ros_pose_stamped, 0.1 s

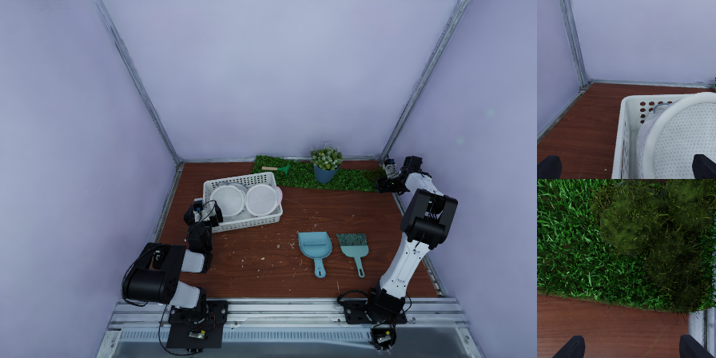R 492 -485 70, 52 0 -85, 4 -100 2, 69. L 351 322 141, 98 21 -6, 21 -98 -5, 93. Camera -140 35 881, 65 2 -76, 0 -100 -3
right_pose: {position: {x: 0.4919, y: -0.4847, z: 0.0699}, orientation: {x: 0.962, y: 0.024, z: 0.273, w: 0.004}}
right_gripper: {position: 0.0688}
left_pose: {position: {x: 0.3509, y: 0.3222, z: 0.1407}, orientation: {x: -0.724, y: -0.061, z: -0.681, w: 0.090}}
left_gripper: {position: 0.0932}

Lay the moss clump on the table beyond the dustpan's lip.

right_pose: {position: {x: 0.5176, y: -0.5011, z: 0.0776}, orientation: {x: 0.951, y: 0.040, z: 0.306, w: 0.006}}
right_gripper: {position: 0.0724}
left_pose: {position: {x: 0.3510, y: 0.3222, z: 0.1408}, orientation: {x: -0.724, y: -0.061, z: -0.681, w: 0.090}}
